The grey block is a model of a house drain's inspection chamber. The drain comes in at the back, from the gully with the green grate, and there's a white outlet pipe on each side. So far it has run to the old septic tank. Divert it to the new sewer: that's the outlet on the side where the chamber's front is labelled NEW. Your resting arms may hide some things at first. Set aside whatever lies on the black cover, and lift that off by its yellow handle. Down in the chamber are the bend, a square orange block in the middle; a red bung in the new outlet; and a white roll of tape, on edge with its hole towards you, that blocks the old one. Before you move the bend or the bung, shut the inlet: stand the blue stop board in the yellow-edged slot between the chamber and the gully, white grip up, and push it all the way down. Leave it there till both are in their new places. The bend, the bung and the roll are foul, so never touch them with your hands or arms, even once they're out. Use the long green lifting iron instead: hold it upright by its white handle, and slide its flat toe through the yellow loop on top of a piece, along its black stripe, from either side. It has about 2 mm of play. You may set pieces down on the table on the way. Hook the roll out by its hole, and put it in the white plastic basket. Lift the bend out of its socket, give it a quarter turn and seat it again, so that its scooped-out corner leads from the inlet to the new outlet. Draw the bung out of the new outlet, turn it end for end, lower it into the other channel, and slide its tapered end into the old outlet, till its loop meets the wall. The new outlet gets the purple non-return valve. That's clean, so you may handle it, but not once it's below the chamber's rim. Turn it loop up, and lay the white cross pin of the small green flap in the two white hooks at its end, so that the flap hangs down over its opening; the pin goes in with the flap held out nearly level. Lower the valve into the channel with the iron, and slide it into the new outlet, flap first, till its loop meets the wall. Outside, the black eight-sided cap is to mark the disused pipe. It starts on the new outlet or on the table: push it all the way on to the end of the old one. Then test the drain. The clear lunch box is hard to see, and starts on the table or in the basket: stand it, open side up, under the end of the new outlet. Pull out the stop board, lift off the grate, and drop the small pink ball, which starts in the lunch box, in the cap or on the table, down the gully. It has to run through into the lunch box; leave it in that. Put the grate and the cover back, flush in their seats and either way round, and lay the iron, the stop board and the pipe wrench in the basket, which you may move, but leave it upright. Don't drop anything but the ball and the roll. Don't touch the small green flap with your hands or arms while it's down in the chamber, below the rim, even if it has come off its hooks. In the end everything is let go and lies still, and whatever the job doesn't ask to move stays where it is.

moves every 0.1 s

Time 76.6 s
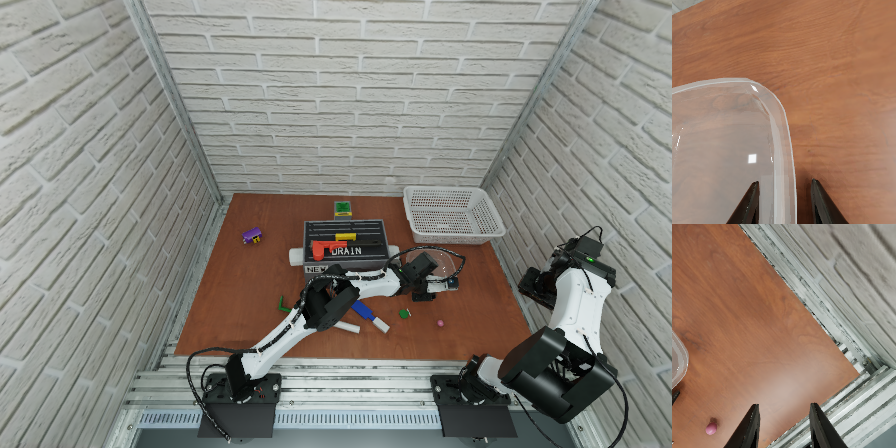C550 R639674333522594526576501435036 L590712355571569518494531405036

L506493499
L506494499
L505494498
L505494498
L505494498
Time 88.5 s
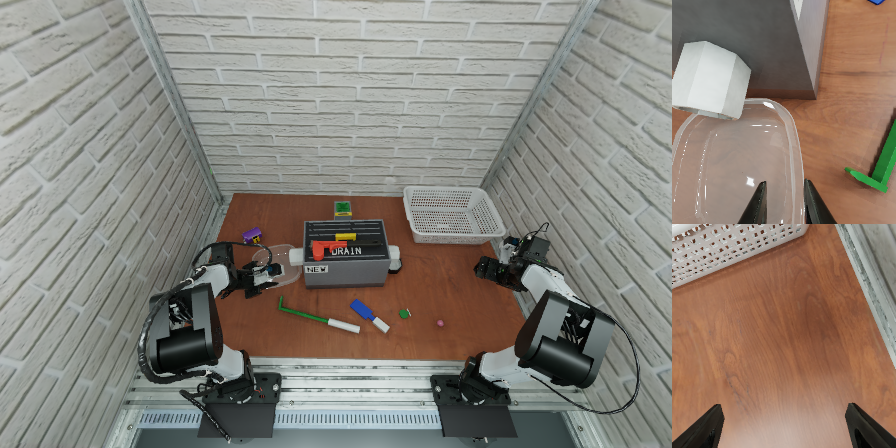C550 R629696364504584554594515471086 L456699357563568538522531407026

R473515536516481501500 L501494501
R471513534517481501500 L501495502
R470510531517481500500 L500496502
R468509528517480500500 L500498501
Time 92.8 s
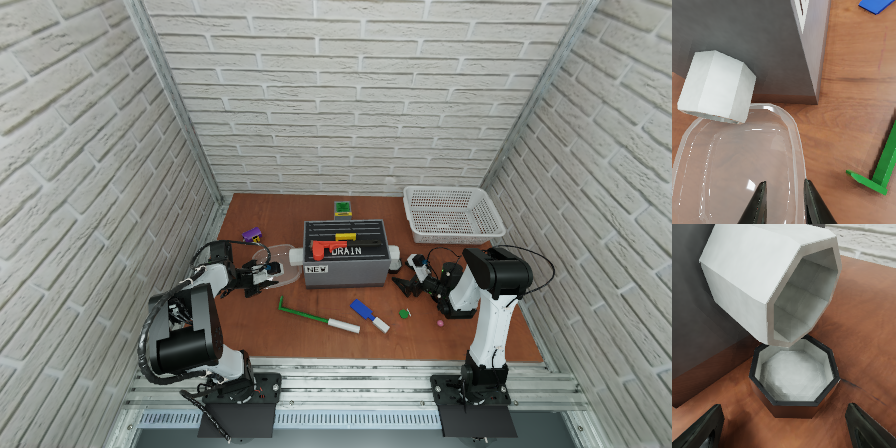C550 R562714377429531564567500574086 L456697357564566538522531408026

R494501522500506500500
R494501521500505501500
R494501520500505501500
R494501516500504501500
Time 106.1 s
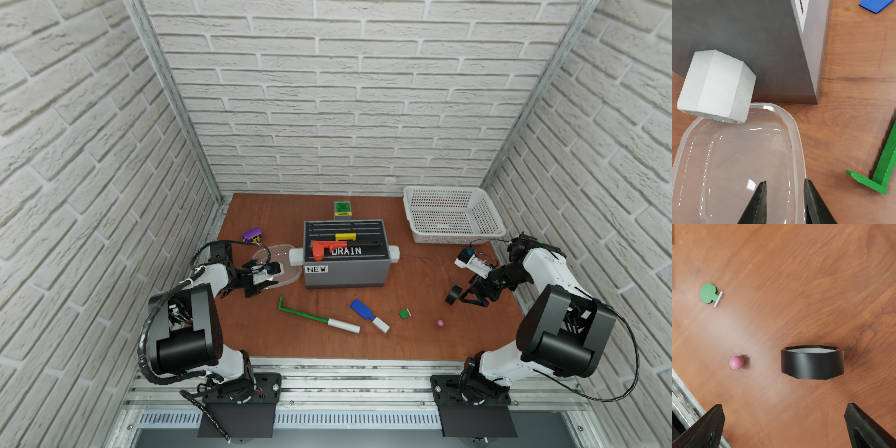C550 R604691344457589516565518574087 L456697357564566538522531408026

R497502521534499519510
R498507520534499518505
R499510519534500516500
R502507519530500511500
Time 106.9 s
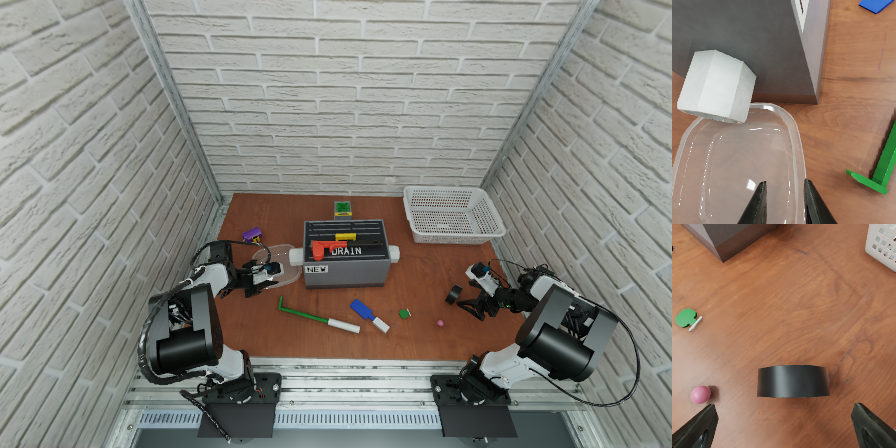C550 R606698346444569545565503576094 L456697357564566538522531408026

R498495510508499504500
R498495510507500504500
R498495509506500504500
R498496507505500504500
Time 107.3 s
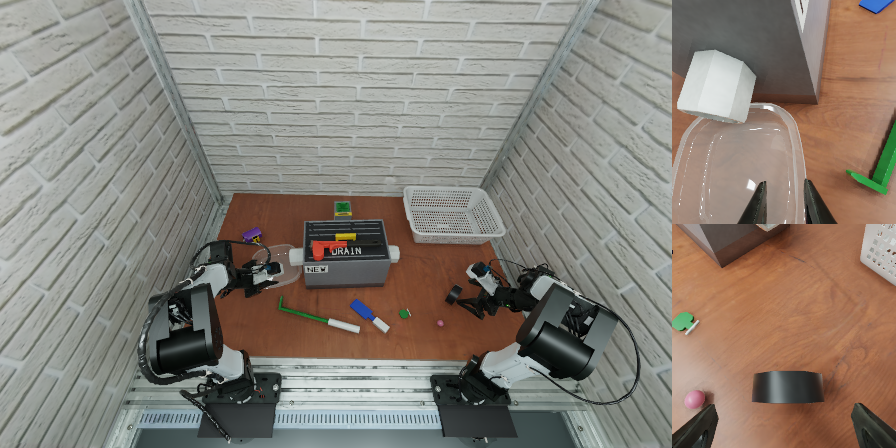C550 R606698348442566548565501576094 L456697357564566538522531408026

R498497505503500503500
R499498503
R499498501
hold
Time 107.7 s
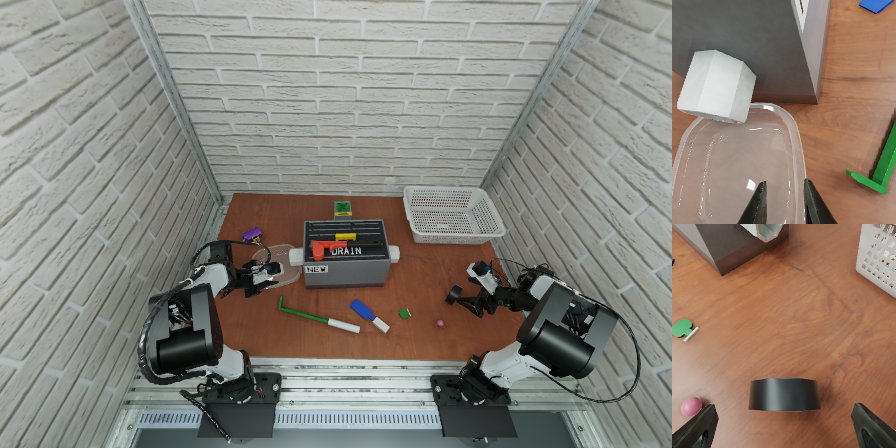C550 R606697349441564549564500576094 L456697357564566538522531408026

hold
hold
R497509501
R494518502
R492526504
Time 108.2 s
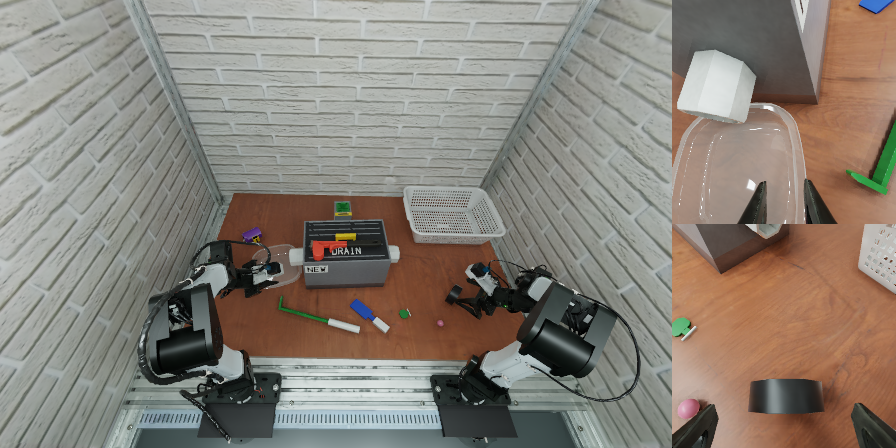C550 R604700349441564549564501577094 L456697357564566538522531408026

R492530507
R496527510
R498525511
R501519510502501498500
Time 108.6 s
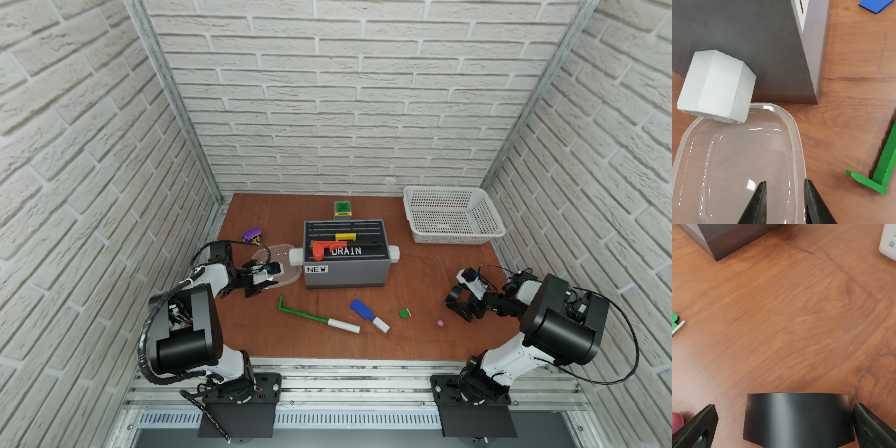C550 R602708350440564548564503577094 L456697357564566538522531408026

R502516508501502498500
R502510507
R501505505
R501503503
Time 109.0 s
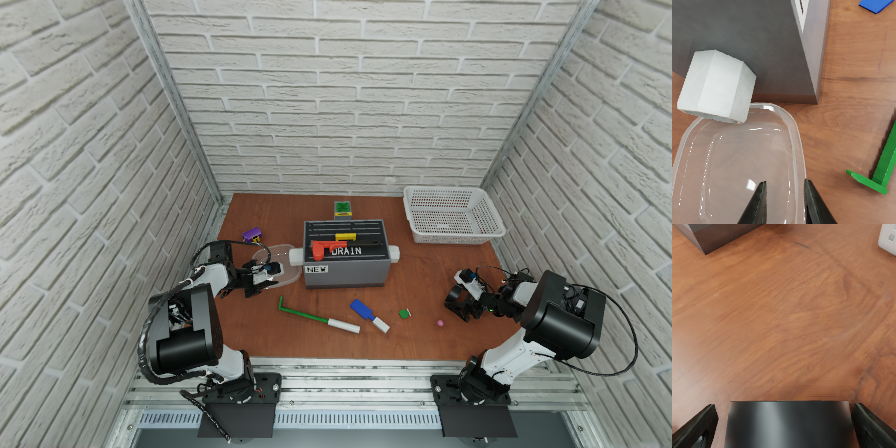C550 R602711351441563550565501576094 L456697357564566538522531408026

R501503501
R500503500
R500503500
R500503499
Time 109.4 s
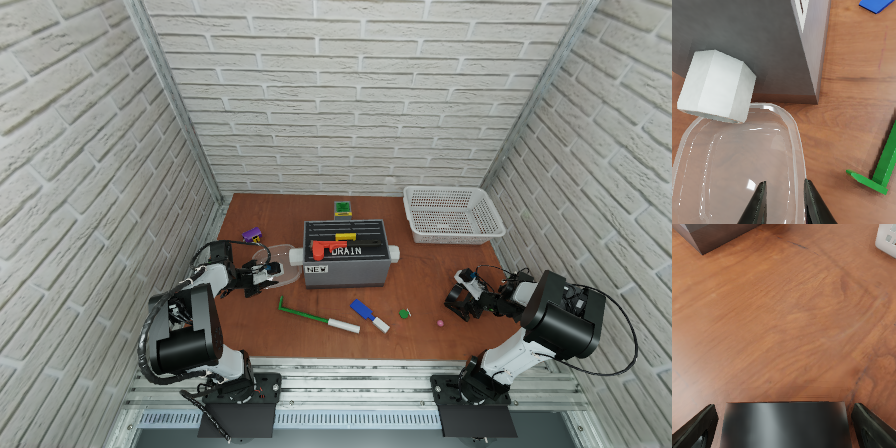C550 R602711352441563550565501576094 L456697357564566538522531408026

R500502499
R500502499
hold
hold
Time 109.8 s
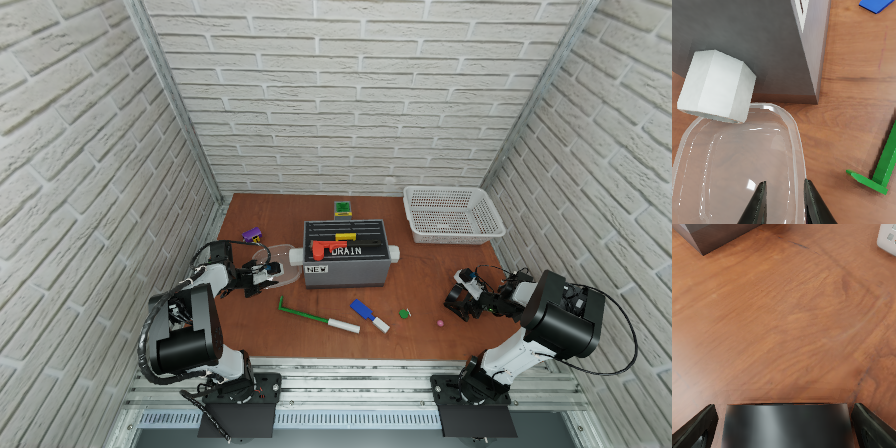C550 R602711352441563550565501576094 L456697357564566538522531408026

hold
hold
hold
hold
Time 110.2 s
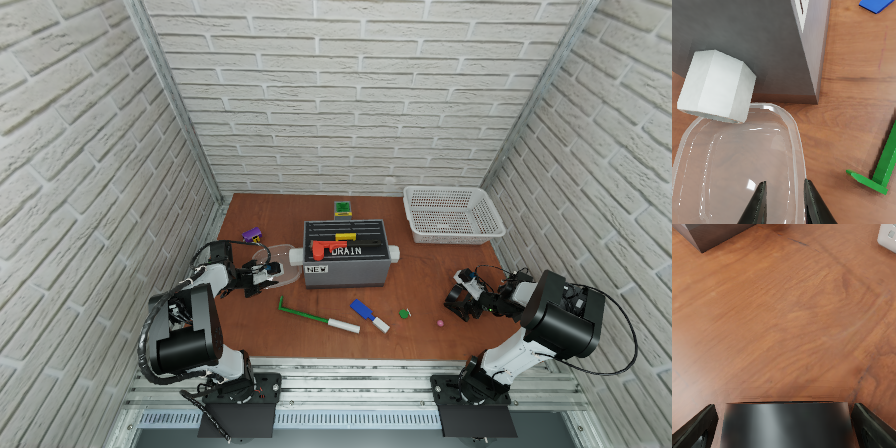C550 R602712352441564550565501576094 L456697357564566538522531408026

R500500500500499499460
R500500500501499499460
R500500500501500500478
R500499500501500500488
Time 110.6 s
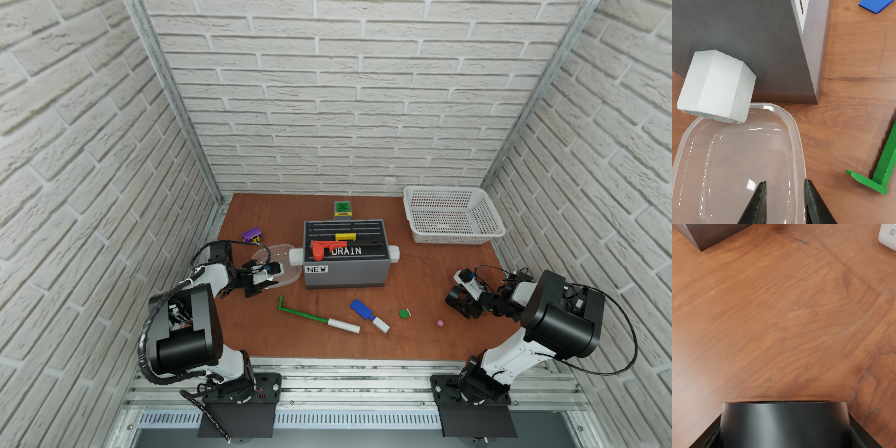C550 R602712352442564549565501576066 L456697357564566538522531408026

R500499500501500500488
R500499500501500500488
hold
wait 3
R505487500501500499490
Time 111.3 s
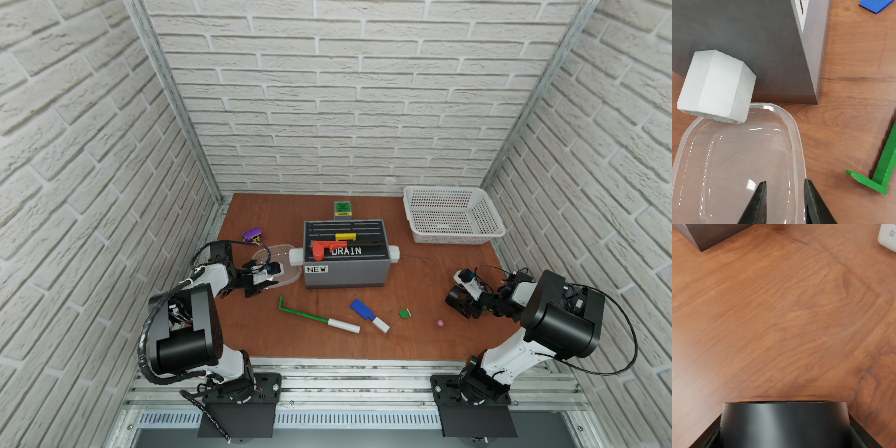C550 R602712352441564550565501576066 L456697357564566538522531408026

R509474501503500499490
R510460501504499499490
R511450503506499499490
R501458512509493498490
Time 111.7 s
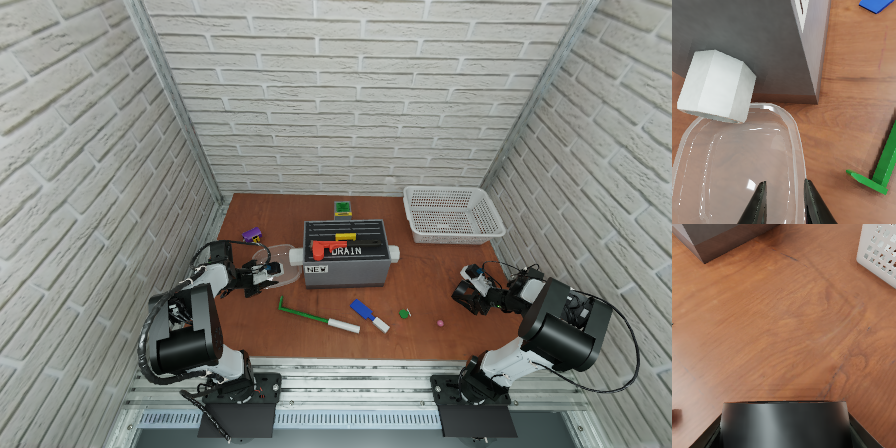C550 R605702352444564552565495576066 L456697357564566538522531408026

R491469520511489498490
R484479527513486497490
R482482532516485497490
R484484536518486496490
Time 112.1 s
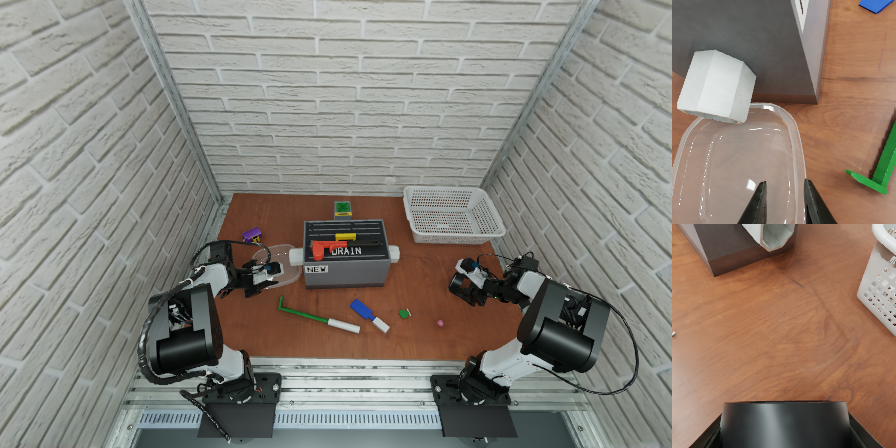C550 R600698357440562550554486583066 L456697357564566538522531408026

R485485539520486495490
R483485540521486495490
R482486541521486496490
R480488539521486497490
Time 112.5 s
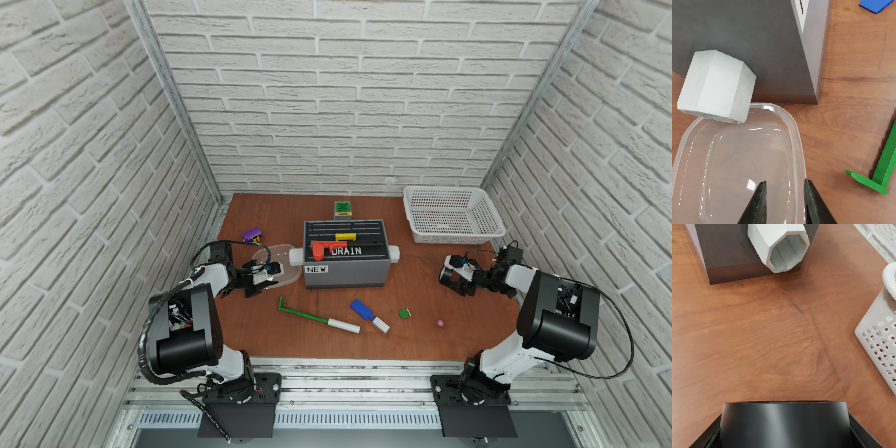C550 R594699365435559549541472587066 L456697357564566538522531408026

R479488539521486497490
R477489537521486497490
R476488536522486498490
R474489534522486498490
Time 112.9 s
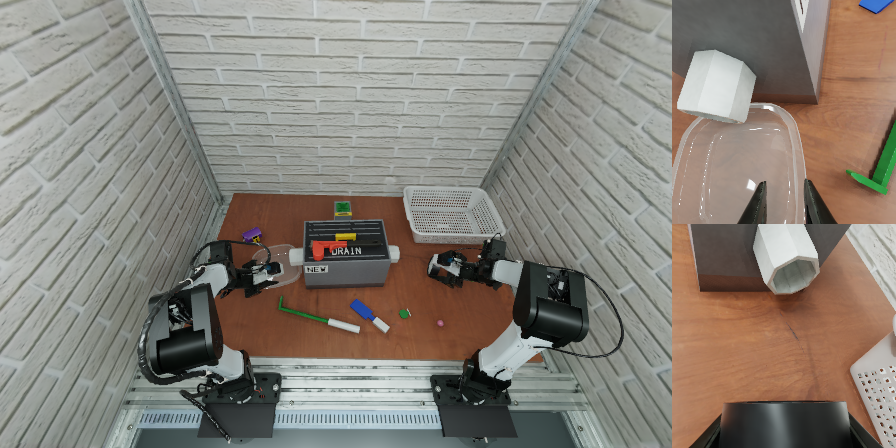C550 R586700373430554547527459587066 L456697357564566538522531408026

R473489533522487499490
R471489531521487499490
R471489529521487499490
R470490527520487500490
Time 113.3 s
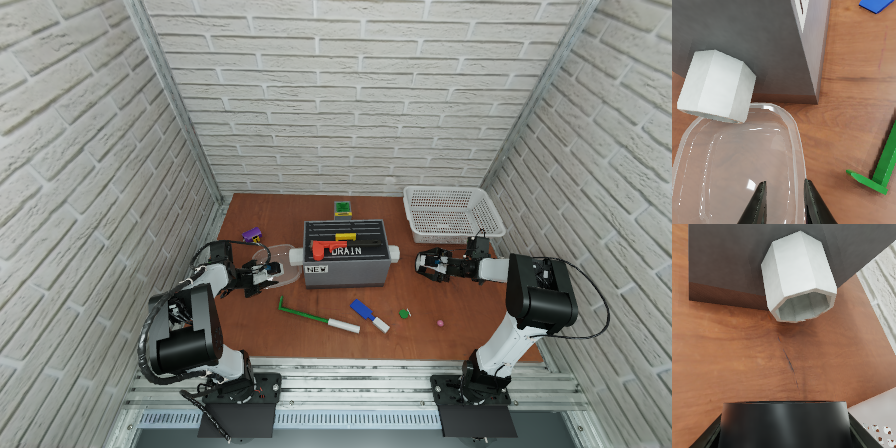C550 R576702378425550544515448584066 L456697357564566538522531408026

R469490525520487500490
R469489523520488500490
R470488521520488500490
R476487518517490501490
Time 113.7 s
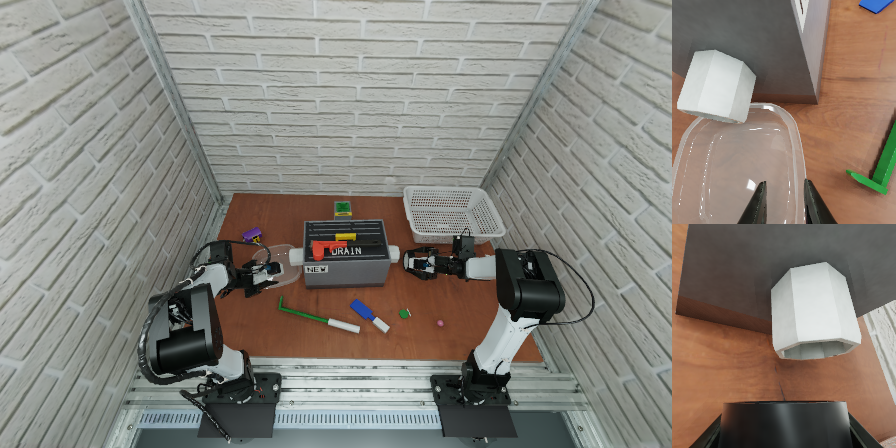C550 R567704380421546541505438578066 L456697357564566538522531408026

R481487516514492501490
R489486515511495502490
R493485514509497502490
R496486512508498502490
